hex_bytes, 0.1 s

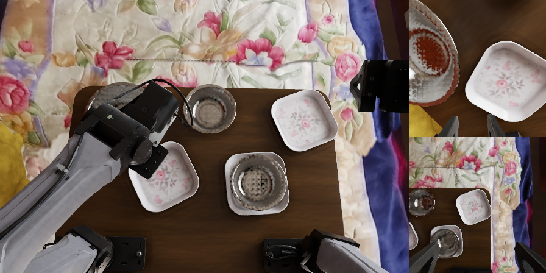R 282 433 204, -2 89 45, 100 3 -2, 92. L -128 642 143, -9 99 13, 82 15 -56, 35. Camera 747, 1 96 27, 100 -1 0

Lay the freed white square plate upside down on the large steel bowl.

8008008008008008000007E28B77EE85680C8899AB
